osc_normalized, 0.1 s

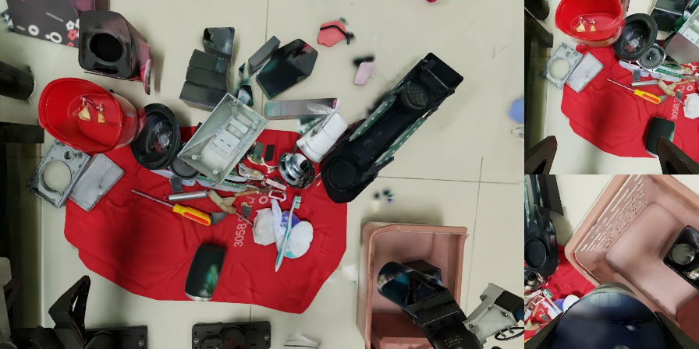R 213 -511 222, 33 -12 -93, -77 -61 -19, 77. L 284 88 299, 46 -5 -89, 0 -100 6, 92. Camera 464 -167 693, -7 -9 -99, 1 -100 9

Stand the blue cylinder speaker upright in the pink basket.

[0.003, -0.009, -0.010, 0.000, 0.000, 0.000, -0.19, 0.000, 0.000, 0.000, 0.000, 0.000, 0.000, -1.00]
